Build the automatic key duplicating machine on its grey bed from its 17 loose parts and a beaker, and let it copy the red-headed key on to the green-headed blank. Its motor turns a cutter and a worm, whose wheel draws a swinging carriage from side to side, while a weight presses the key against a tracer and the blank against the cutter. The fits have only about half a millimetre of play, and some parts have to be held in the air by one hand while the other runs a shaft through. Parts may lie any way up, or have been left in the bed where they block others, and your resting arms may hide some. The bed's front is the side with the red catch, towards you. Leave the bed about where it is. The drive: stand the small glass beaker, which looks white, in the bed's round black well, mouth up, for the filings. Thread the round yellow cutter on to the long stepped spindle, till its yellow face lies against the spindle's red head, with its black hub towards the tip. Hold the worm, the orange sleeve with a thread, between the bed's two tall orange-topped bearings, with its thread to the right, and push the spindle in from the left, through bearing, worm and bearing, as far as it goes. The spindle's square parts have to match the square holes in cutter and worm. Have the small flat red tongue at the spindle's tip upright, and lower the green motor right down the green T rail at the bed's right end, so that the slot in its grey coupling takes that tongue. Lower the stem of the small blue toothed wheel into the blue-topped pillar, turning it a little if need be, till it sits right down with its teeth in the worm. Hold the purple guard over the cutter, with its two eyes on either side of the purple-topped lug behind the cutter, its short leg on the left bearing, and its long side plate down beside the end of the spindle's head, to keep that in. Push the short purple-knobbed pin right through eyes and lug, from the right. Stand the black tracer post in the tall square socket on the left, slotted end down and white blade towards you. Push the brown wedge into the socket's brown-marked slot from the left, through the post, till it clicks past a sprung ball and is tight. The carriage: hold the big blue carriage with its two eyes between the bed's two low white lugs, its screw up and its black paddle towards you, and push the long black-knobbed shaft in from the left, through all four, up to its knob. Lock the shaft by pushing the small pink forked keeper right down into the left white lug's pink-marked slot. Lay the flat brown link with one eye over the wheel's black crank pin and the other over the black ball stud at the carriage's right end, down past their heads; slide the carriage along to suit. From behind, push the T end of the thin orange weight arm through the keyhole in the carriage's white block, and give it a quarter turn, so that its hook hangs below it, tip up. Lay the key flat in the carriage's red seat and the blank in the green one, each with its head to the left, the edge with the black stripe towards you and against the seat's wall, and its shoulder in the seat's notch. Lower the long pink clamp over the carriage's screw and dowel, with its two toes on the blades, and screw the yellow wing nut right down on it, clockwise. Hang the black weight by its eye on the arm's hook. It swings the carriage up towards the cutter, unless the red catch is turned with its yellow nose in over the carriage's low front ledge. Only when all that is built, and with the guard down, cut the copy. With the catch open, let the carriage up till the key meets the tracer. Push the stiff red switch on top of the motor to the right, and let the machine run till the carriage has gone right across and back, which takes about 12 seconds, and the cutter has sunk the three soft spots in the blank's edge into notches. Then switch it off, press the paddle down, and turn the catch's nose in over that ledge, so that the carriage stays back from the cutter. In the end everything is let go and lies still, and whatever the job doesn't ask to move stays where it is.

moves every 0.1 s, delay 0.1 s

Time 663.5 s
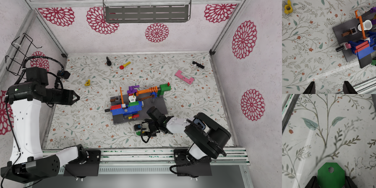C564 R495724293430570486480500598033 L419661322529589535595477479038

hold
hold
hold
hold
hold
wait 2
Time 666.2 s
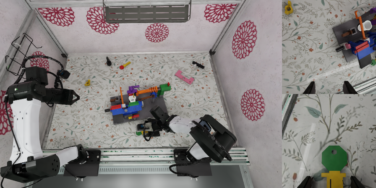C564 R502723293435574485482504598048 L419659323529589536595478478038

R516465522495509500500 L521475518502510505500
R508466527496510502500 L525483516500512506500
R508466528496512501500 L529494512498513507505
R511467528496514501500 L532501509497513508505
R510467527497513501500 L531506505496512508500
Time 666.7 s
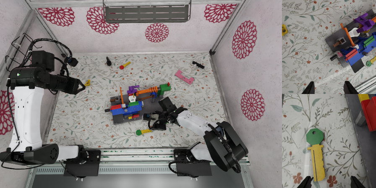C564 R511714303437578492499509600048 L430650332532588535590482461041

R511467526497514501500 L532510503496512508500
R512467524496514501500 L532512502496512509500
R512467524497515501500 L533514500497512509500
R513467523497515502500 L533516498497512509506
R514467521497515502500 L532517496498512509506
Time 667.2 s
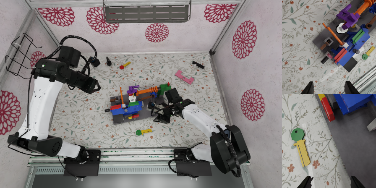C564 R518706313441581501519513597048 L447654333532592523581485444043

R516466521497516502500 L533517497499512509500
R509472515499511503500 L521512500500508507500
R509471513499511503500 L520514499501507507500
R511471513498511502500 L523515497501508507500
R515466518499514502500 L530519494501510508500
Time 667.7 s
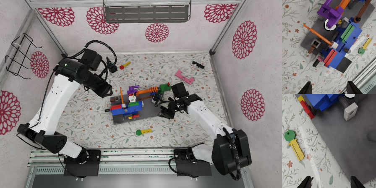C564 R525700319445583507537517591048 L460659330529595514572488432047

R510470516501511503500 L523518495500508507500
R511471512500511503500 L520522495500508508500
R513471510499512503500 L520523492500508508500
R517466513499514503500 L525527488500510509500
R511469511501510503500 L520523490499508508500
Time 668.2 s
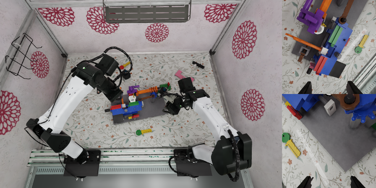C564 R533693323449585512552520583048 L472665326526596509562491422047

R511470509501511503500 L518524490500507508500
R513470507500512503500 L518526489501508508500
R518467509500515503500 L521530484501510509500
R512470509502511503500 L517525488501508508500
R512470506501511503500 L515526489501507508500
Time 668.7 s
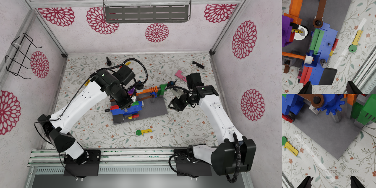C564 R540686326454587517566521572048 L482673318521598504550493414047

R513470504500512503500 L514527487502507508500
R518467505500514503500 L517532482502509509500
R512471505502511503500 L513527485502507508500
R512472502502511503500 L512528486502507507500
R514471501501512502500 L510530486503507507500
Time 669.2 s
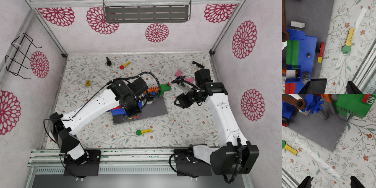C564 R548680327459589521577522560048 L491682311515599501539495408047

R518467502501514502500 L512535482503508508500
R513471503502511503500 L509529486503506507500
R512473500502511503500 L508531486503506506500
R513473497501512503500 L505533487504506506500
R516468498502514502500 L505539483504507506500
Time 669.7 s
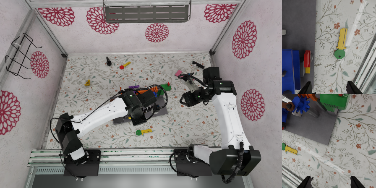C564 R555674326464590523586523546048 L496692303511599500529497404047

R511471500504511502500 L504532487503506506500
R509474499504509502500 L501531490503504505500
R507477499504508503500 L497528494503503505500
R508476501505508503500 L493529493503502505500
R506477502506507503500 L493527492502503505500
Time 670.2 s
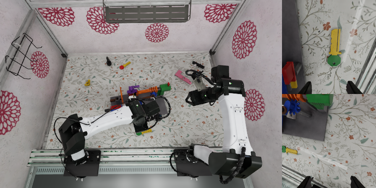C564 R561669324469591526592522533048 L498703297507600500522498403047

R503479503506505502500 L494521495502502505500
R501480504506503502500 L492518497502501505500
R500481505506503503500 L491516498502501505500
R501482505507503503500 L488516497502500506500
R500483505506503503500 L487515497502500506500
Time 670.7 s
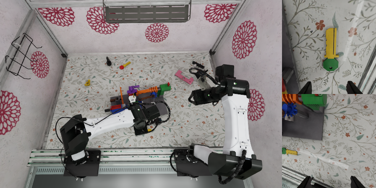C564 R564666323471592527594521527048 L498708295506600499520498402047

R500483505507502503500 L487515498502500506500
R499482505507502503500 L487515498501501506500
R500483506507502502500 L488513498502501506500
R498483506507501502500 L489511499502501506500
R498484506507500503500 L489509499502501505500
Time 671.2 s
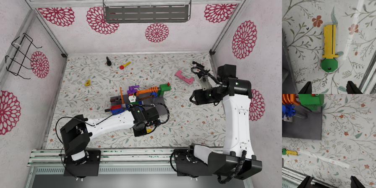C564 R565665323472592528595521525048 L497711294504600499520498402047

R497485506507500503500 L490508500502500505500
R497485506507500503500 L489508500502500505500
R496485507507500503500 L490507500502500505500
R496487506507499503500 L490507500502500505500
R495490505505499503500 L491505500501500505500
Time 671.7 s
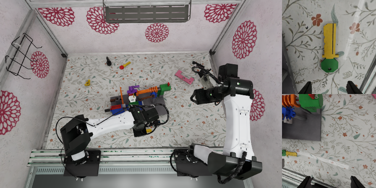C564 R565663324472591530595521524048 L496712294503600500520499402047

R496494504504499503500 L494503500501500504500
R497497504503499502500 L495502499
R498499503 L497501499
L498500499
hold
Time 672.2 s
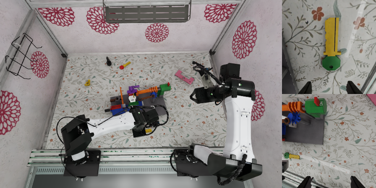C564 R564661325470589534594522526048 L494713294500600501520501402047

hold
R500502499
R500502499
R500502499
R500502499
R501502499
R500502499
R500502499 L504509499500500498500
R501502499 L506517499500500496500
R500502499 L506517499499500496500
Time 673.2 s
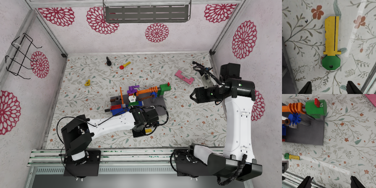C564 R564661325470589534594522526048 L494714294499600501520501402047

R500502499 L506516498499500497500
L507513499499500497500
L506510498499500497500
L504510497
L504509498
